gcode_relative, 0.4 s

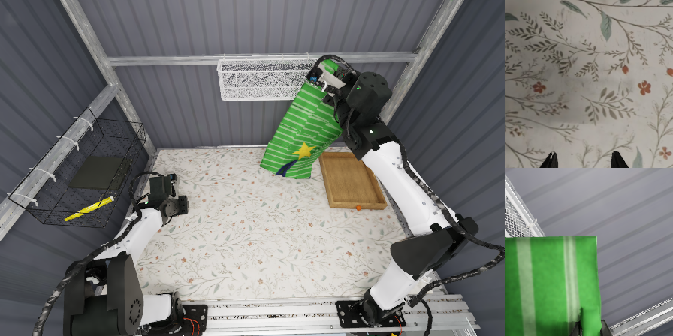R 525 -198 518, 98 -8 17, -19 -40 90, 12. L 356 338 89, 57 4 -82, 8 -100 1, 37. Camera -54 60 794, 64 -1 -77, -2 -100 -1

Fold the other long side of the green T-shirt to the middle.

T1 G91 G1 X40.0 Y-6.0 Z4.1 A-1.6 B-6.5 C-1.0 S0.0
T2 G91 G1 X0.0 Y0.0 Z0.0 A0.0 B0.0 C0.0 S37.4
